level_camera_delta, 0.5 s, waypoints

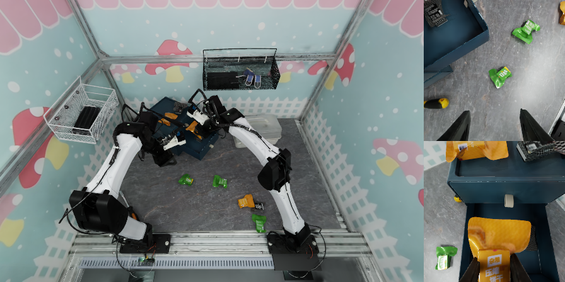R -67 636 579, -59 72 36, 52 0 85, 30. L -173 641 426, 39 90 18, 44 -1 -90, 57. Camera 859, 0 78 63, 100 0 0

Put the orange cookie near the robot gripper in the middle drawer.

R480524505499501499470 L500500500500500500501
